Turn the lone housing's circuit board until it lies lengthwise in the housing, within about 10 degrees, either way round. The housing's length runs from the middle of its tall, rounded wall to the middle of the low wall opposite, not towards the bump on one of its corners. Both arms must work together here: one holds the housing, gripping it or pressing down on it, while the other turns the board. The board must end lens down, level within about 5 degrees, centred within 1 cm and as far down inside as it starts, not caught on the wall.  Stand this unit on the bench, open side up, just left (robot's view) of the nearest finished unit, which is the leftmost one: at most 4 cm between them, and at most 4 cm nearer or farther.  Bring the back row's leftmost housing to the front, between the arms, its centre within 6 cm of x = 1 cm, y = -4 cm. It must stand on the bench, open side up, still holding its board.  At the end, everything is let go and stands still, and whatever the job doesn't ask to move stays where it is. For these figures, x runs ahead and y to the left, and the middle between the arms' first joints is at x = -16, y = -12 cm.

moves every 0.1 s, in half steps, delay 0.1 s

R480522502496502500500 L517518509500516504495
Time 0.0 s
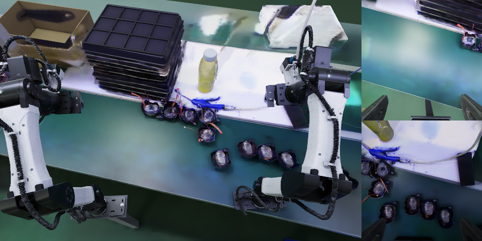C559 R581651366497589545600501506094 L404648357496588548600500507094

R460542503492504501500 L532536521499530510495
R445560505488508501500 L546550528499544514492
R445556507492514499500 L549548534502550518494
R451550512494518498500 L545540536506552521491
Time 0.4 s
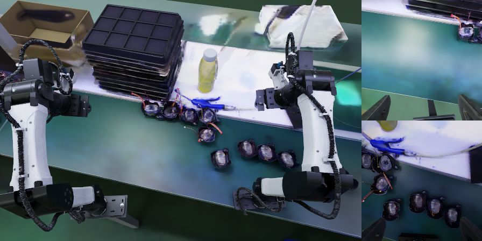C559 R572660365494593535600503508094 L410657360502590543599503489085

R453550514496520498500 L545538538508552521494
R454550516496520498500 L543538540508552521492
R452558516494520498500 L543542540508552521494
R450562518492520497500 L543546542506552521491
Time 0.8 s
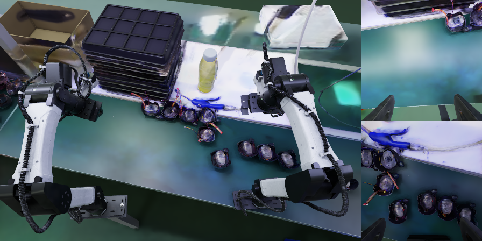C559 R562669366496595530600503503094 L419664364507590543592510463074

R450564520490520497500 L544552544504552520494
R450564520490520497500 L544556546502554520492
R448562518490518497500 L544556544502554520495
R447564516490518497500 L545554542502554518492
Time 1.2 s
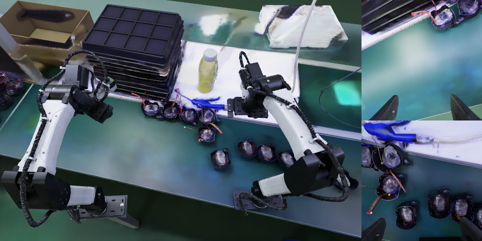C559 R553680367498597523600503498094 L426673369511591540578517440065

R447564514490518497500 L547554540502554518494
R447566514490518497500 L547556540502554518491
R447568512490518497500 L549558538502554518494
R447568512490516495500 L549560538502554518492
